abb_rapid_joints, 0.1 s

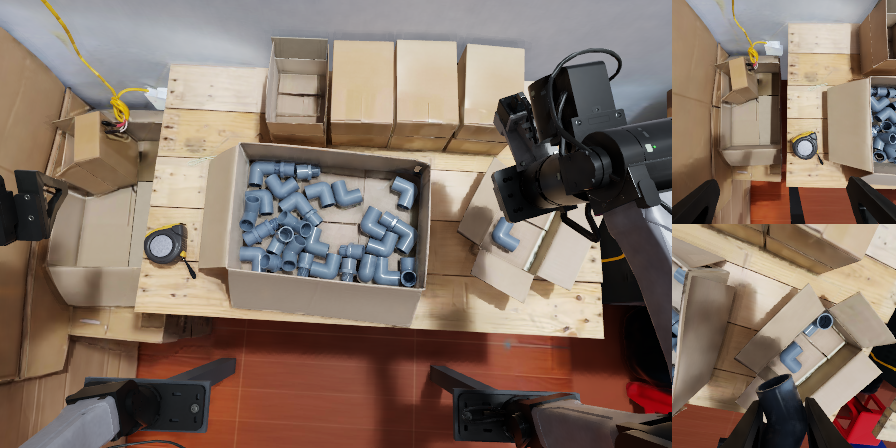R joints 14 95 95 -79 6 -7, 328 -248 182, 18 -6 -98, 32 -94 11, 32. L joints 11 76 100 -83 6 10, 280 352 301, 50 0 -86, 0 -100 0, 92. Camera 154 -2 753, 21 0 -98, 3 -100 0
T_ROB_R: MoveAbsJ [13.5,95.3,94.8,-79.1,6.4,-6.7], vmax, fine, tool0;
T_ROB_R: g_MoveTo 31.7;
T_ROB_L: MoveAbsJ [11.4,76.4,99.9,-83.2,6.1,10.1], vmax, fine, tool0;
T_ROB_L: g_MoveTo 92.0;

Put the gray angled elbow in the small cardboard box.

T_ROB_R: MoveAbsJ [5.4,92.5,93.1,-81.3,-1.5,-31.4], vmax, fine, tool0;
T_ROB_R: g_MoveTo 24.7;
